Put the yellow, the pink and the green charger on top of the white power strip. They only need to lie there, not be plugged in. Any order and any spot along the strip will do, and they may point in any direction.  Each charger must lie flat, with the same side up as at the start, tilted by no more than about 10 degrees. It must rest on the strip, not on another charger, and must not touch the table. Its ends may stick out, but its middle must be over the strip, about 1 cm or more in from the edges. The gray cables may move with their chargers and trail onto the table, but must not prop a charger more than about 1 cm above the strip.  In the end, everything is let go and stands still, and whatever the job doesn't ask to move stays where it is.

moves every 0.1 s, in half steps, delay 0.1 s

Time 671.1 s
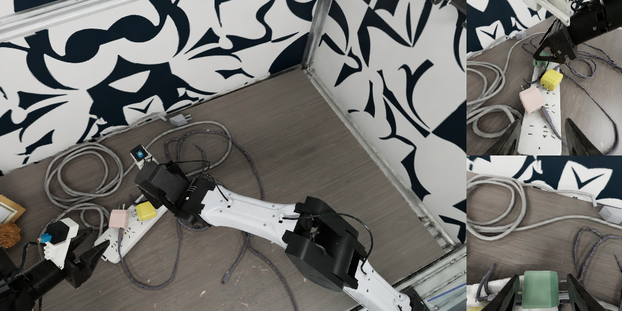C562 R446677328449564558574498567056 L424669288552545573583494445054

R526444477510486516500 L482454481498500509500
R528470474510484516500 L482456481498500509500
R527476475512482517500 L487462485498500509500
R527466478514482521500 L492468491499500507500
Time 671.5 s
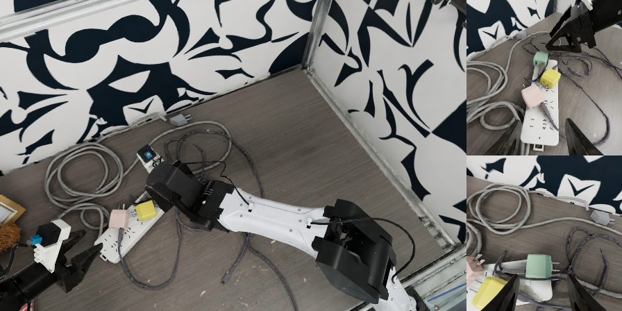C562 R454672322444561556570499572056 L422665285551548571583494444054

R527452478515482527500 L494474495502498507500
R529444477516482528500 L491476498502498507500
R530446475518480529500 L490476500504498508500
R534452476518480529500 L490476500504498508500
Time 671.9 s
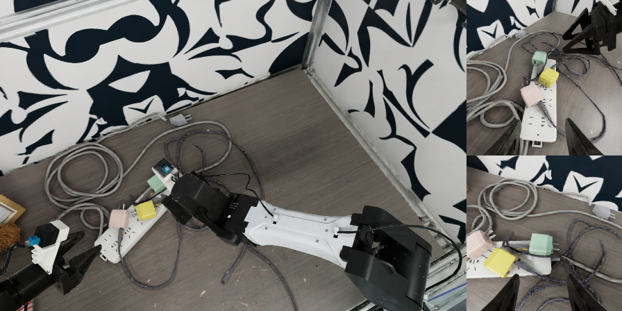C562 R462670314436557552563500578056 L422665284552548571582493444054

R538462474518480529500 L490476503504498508500
R538466471518480529500 L490476503505498507500
R535470469518478529500 L490476503505498507500
R528468471518480529500 L490476503505498507500
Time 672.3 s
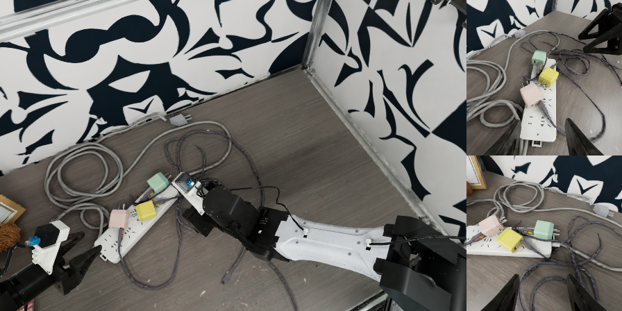C562 R471670308429551549557501582056 L422665284552548570582494444054

R520468478516482528500 L490476503505498507500
R514466483516486525500 L490476503505498507500
R509468489514488524500 L490476503505498507500
R506470492514490521500 L492482501503498505500
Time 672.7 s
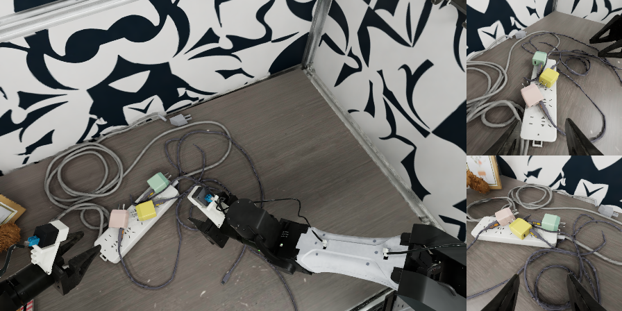C562 R477671302422544544550501587056 L422663284551548571583496444054

R507472495512492520500 L494490501
R505474497512492517500
R506474499510494516500
R506474499510494516500
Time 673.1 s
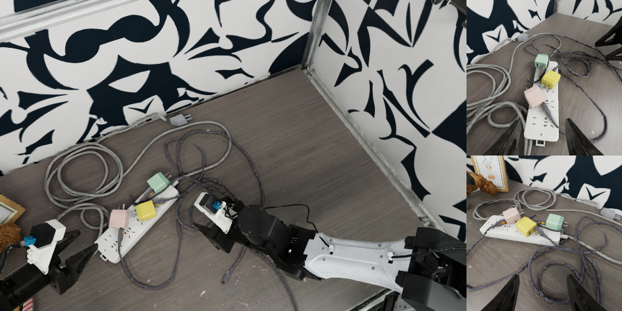C562 R479671299419540542546501589056 L421662284550548572583497444054

R507478498510494516500
R504480501509496515500
R501478506507496513500
R495474509509498512500
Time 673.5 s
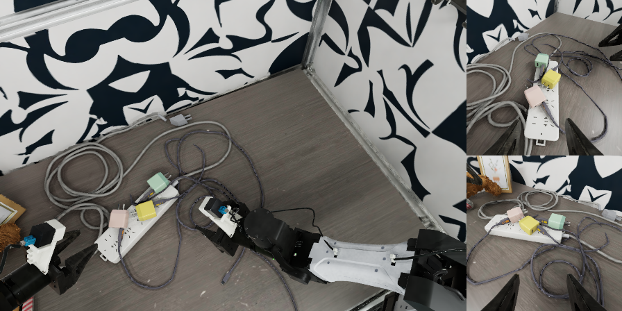C562 R480671298417538541545501589056 L421662284550548572583497444054

R497476510507498511500
R497478510507500511500
R497480510505500509500
R497480510505500509500
R497480510505500509500
R497480510505500509500
R497480510505500509500
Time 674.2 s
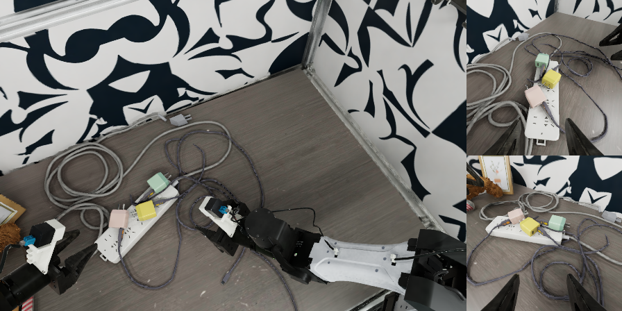C562 R480670298417537541545501589056 L421662284550549572583497445054

R498482509505500509500
R499488504505498507500
R499494502
hold
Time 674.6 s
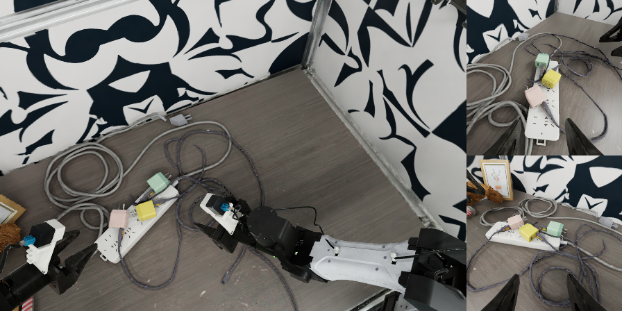C562 R480667299415533542545501590056 L421662284550549572583497445054

hold
hold
hold
R501504498
R501506498
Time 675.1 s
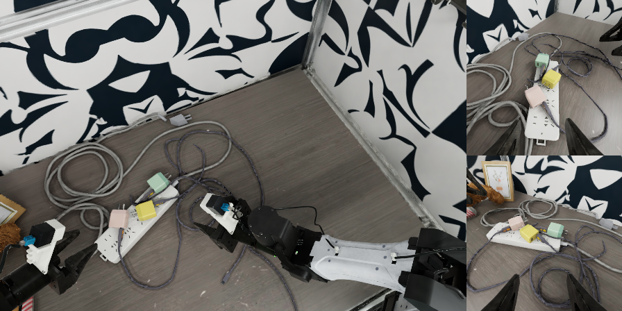C562 R480667299415532541544501590056 L421662284550549572583497445054

R501506498
R500504500
R500504500
R500504500
R500506500
R500506500
R500504500
R500504500 L511508496494484501460
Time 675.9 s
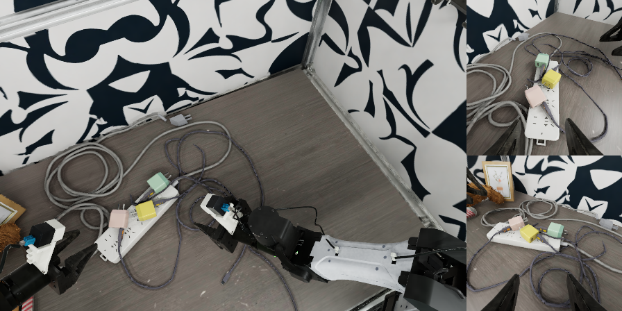C562 R480667299415532541544501590056 L421662284550549572583497445054

R500504500 L523518490490470503460
R500504500 L534528486486456502464
R500506500 L536532493486450502484
R500504500 L524536499486442502500
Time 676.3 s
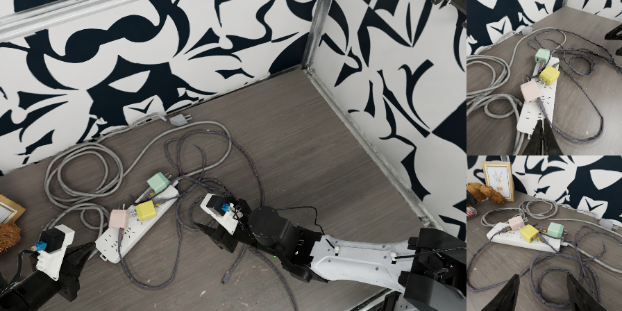C562 R480667299415532541544501590056 L427664281538554575590497457000

R500504500 L516536500486438502500
R500504500 L512536497486436502500
R500504500 L511534496486434502500
R500504500 L508536493486434502500
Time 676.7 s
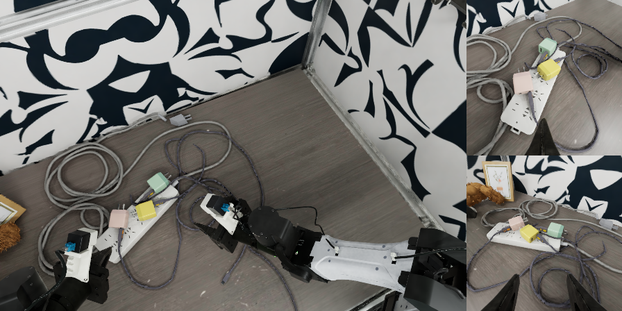C562 R480667299415532541544501590056 L433669280518561577598497480000

R500504500 L506538489486432502500
R500504500 L500542487486432505500
R500506500 L498544486486430505500
R500504500 L494560485488434503500
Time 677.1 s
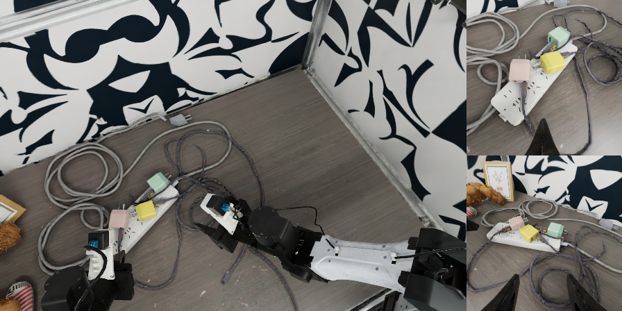C562 R480667299415532541544501590056 L439673279497567574600499505000

R500504500 L490576484489440501500
R500504500 L484580482488450499500
R500504500 L482576484490458500500
R500504500 L483560492497466500500
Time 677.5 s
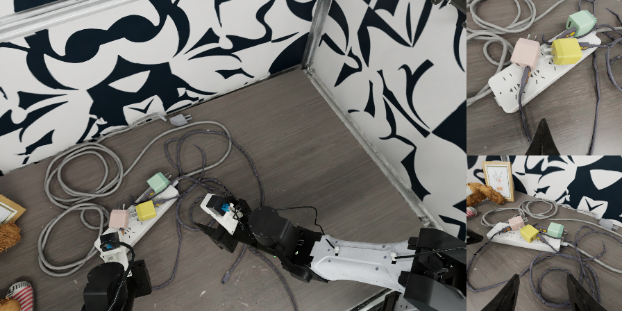C562 R480667299415532541544501590056 L439681277481572567596500527000

R500504500 L488554496499472502500
R500504500 L491552493497478500500
R500504500 L492542491499482502500
R500504500 L493538492499484502500
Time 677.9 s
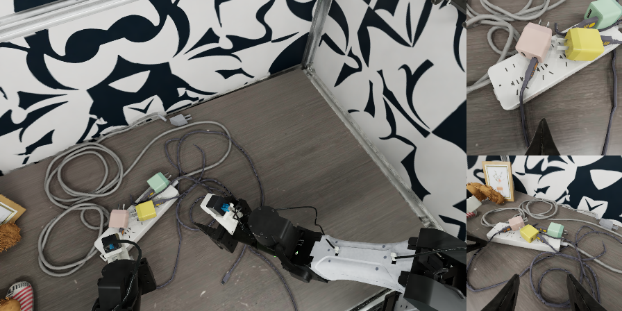C562 R480667299415532541544501590056 L438686278475572565593500536000

R500504500 L495540491497486500500
R500504500 L495544491496486502500
L496544489496486502500
R500504500 L497542490496486502500
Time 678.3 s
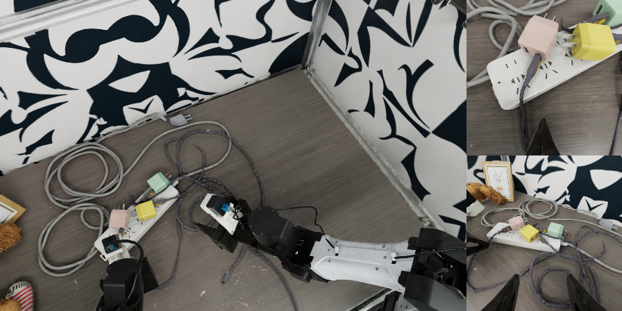C562 R480667299415532541544501590056 L438688278473572563592500539000

L497534490496490502500
L496528489498490503500
L495522491498492503500
L495520491498494503500
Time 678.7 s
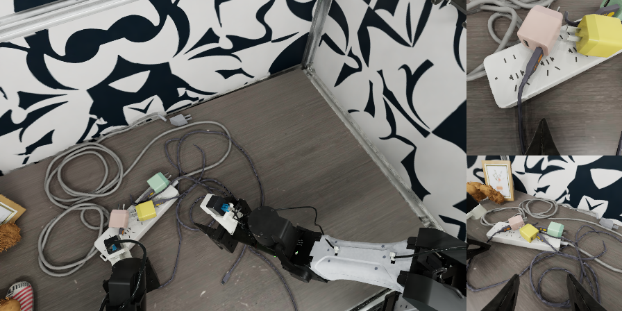C562 R480668299415533541544501590056 L438690278471573562591500542000

L497522490498494503500
L497522490498494503500
L497522490498494503500
L497522490498494503500
L497522490498496503500
L496522489
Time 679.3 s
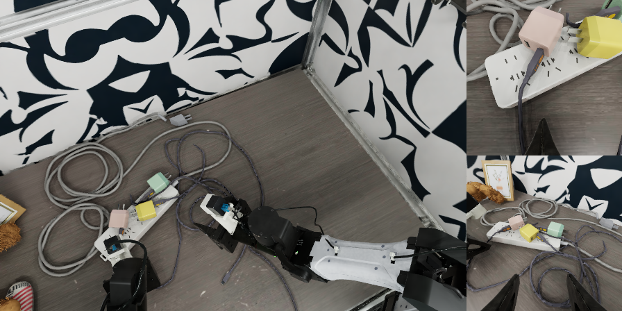C562 R480668299415533541544501590056 L438690278471573562590500543000

L496520489
L496518489
L496518489
L496520489
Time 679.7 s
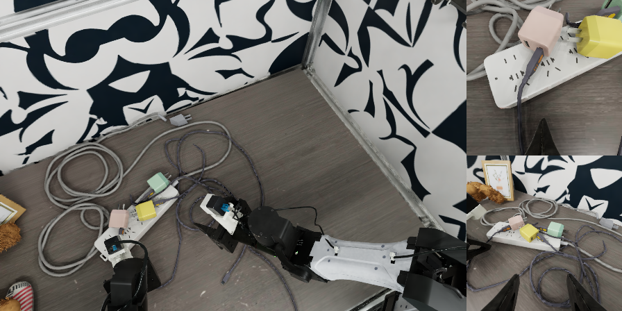C562 R480668299415533541544501590056 L438691278471572563590500543000

L496520489
L496520489
L496520489
L496520489
L496516489
L498508493
hold
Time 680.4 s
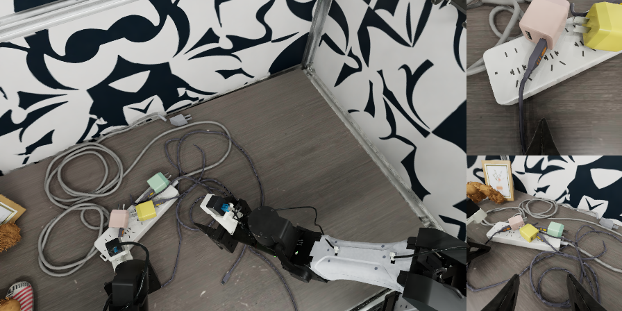C562 R480668299415533541544501590056 L437693277469573561590502543000

hold
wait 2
L495502496
L491500495
L489500494
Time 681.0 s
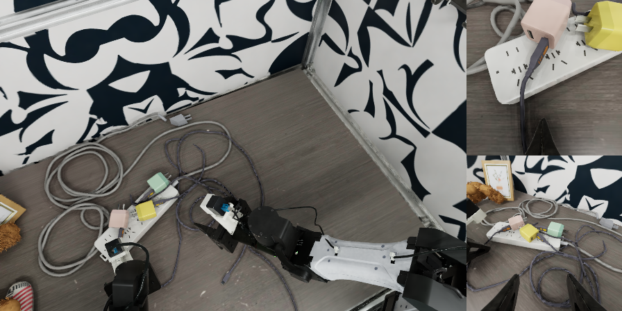C562 R480668299415533541544501590056 L437693276469573561590502544000

L488496496
L481494495
L482494496
L482492496
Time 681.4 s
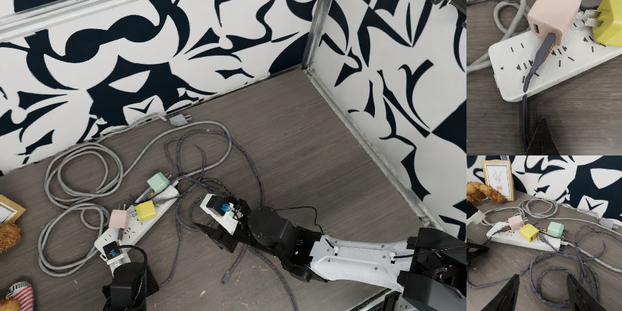C562 R480668299415533541544501590056 L435694275468573560589502545000

L484490498
L484488498
L482486496
L481488495
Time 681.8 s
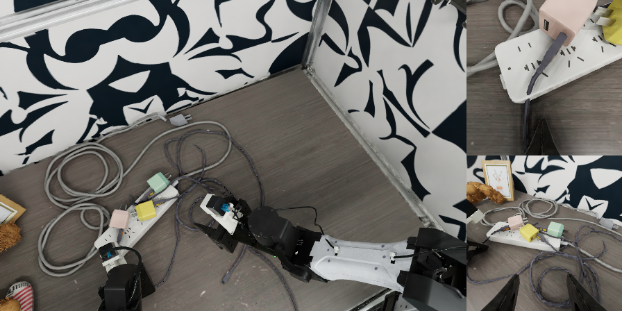C562 R480668299415533541544501590056 L433694275469573560589501545000

L481488495
L481490495
L479490494
L482490494
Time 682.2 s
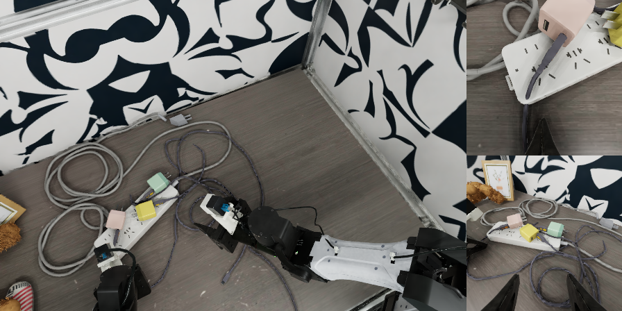C562 R480668299415533541544501590056 L431694274469573561590501545000

L487490495
L491490495
L492492497
L492490497
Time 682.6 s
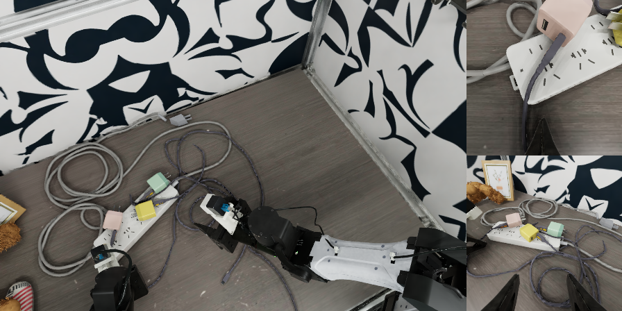C562 R480668299415533541544501590056 L430694274469573561590501544000

L492490497
L492492497
L494492498
L492492497
L492490497
L494490498
L494490498
L494490498
L492492497
L492492497
L495492496
L497494498
L498494499
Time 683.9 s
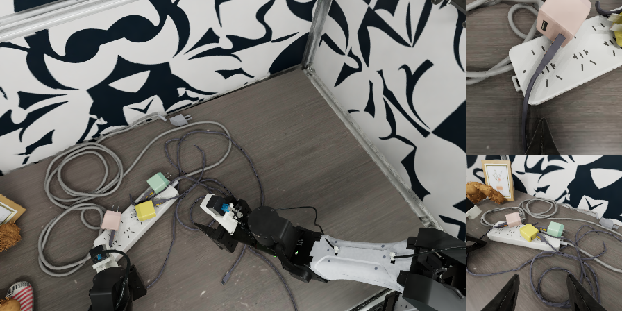C562 R480668299415533541544501590056 L429694274469573561590501544000

L498494499
L498494499
L498494499
L498494499
L498494499
L500496497
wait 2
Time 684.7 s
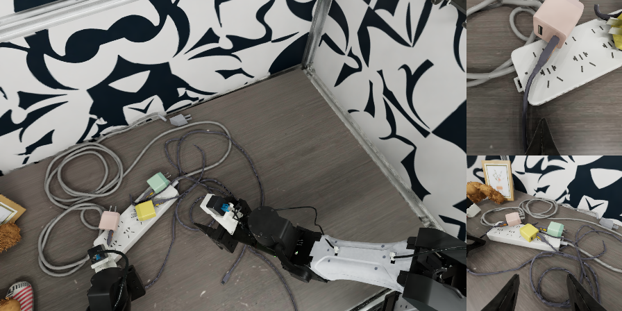C562 R480668299415533541544501590056 L429693274469573561590501544000

hold
hold
hold
hold
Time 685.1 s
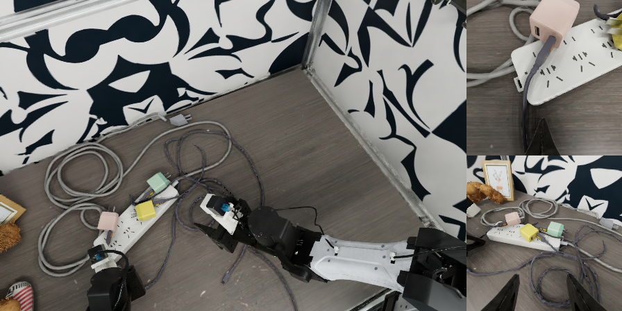C562 R480668299415533541544501590056 L429693274469573561590501544000

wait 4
L503500502
L506500502
L509500505
L511500506
L511500506
L512500507
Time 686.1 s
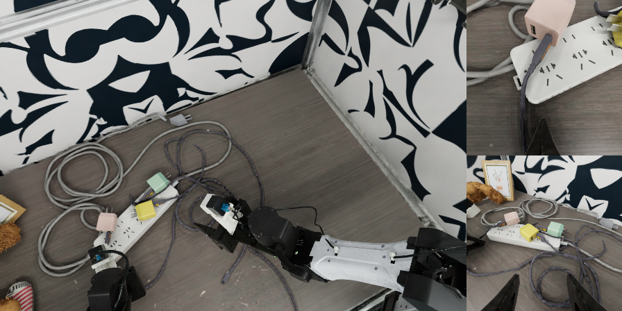C562 R480668299415533541544501590056 L430693273470573561590501543000

L513498510
L511498511
L511498511
L510496513
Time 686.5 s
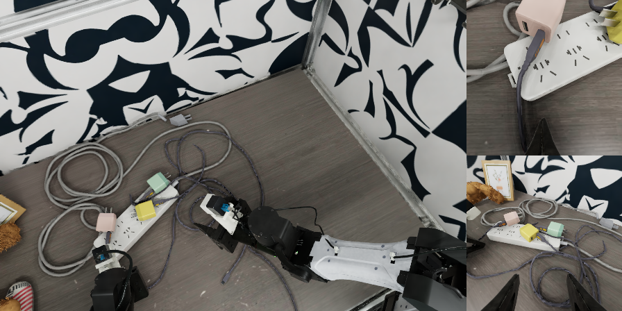C562 R480668299415533541544501590056 L431693273471574561591502542000

L507496513
L505496514503494500500
L502496514503494500500
L500494516
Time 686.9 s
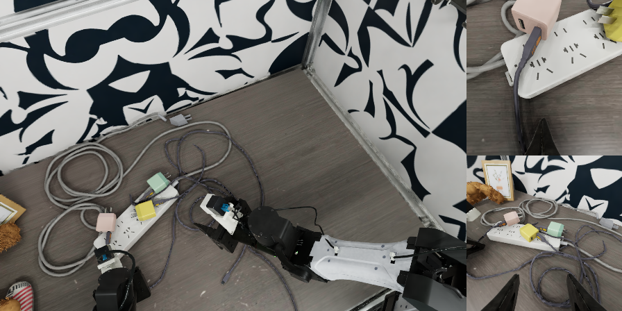C562 R480668299415533541544501590056 L432694273470574560591502542000

L500494516
L502494517
L500494516
L502494517
L502494517
L502494517
L502494517
L502494517
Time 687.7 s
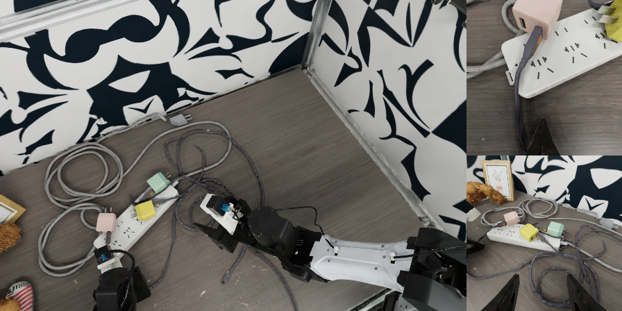C562 R480668299415533541544501590056 L432694273470574560590501543000

L500496513
L498500506
hold
hold
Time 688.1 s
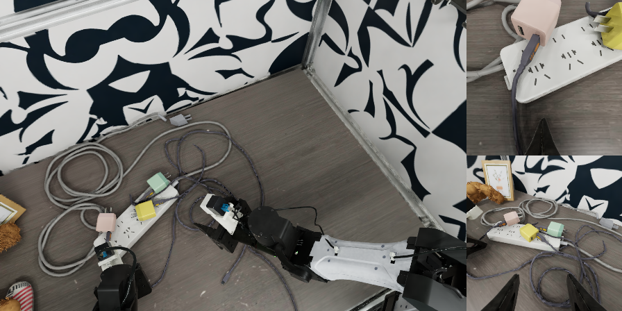C562 R480668299415533541544501590056 L432693275469573561590501544000

hold
L513472510
L526442518500504500500
L524416524494516498500
L510402520485526496500
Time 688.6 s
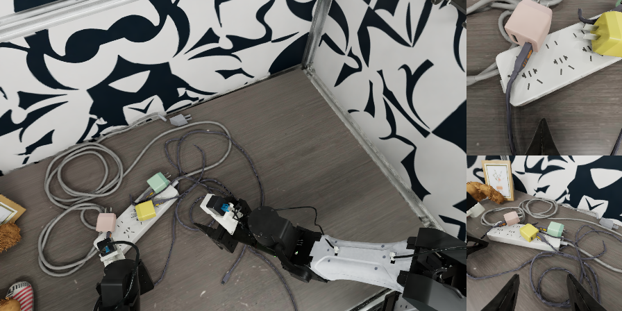C562 R480668299415533541544501590056 L436687279471573561591501542000

L484420520477536494500
L467448520469542494500
L461484518464546494500
L470512515462546493500
